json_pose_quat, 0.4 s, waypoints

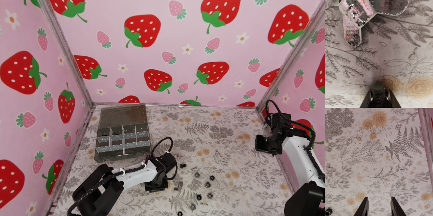R 357 -394 161, 32 -8 -95, -25 -97 0, 32. L 208 91 13, 0 0 -100, 18 -98 0, 24. Camera -55 53 890, 67 2 -75, 3 -100 0
{"right": {"position": [0.357, -0.394, 0.161], "rotation": [0.023, 0.979, -0.122, 0.164], "gripper": 0.032}, "left": {"position": [0.208, 0.091, 0.013], "rotation": [0.000, -0.996, -0.089, 0.001], "gripper": 0.024}}

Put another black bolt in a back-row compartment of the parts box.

{"right": {"gripper": 0.031}, "left": {"position": [0.210, 0.088, 0.030], "rotation": [-0.027, -0.996, -0.089, -0.017], "gripper": 0.000}}
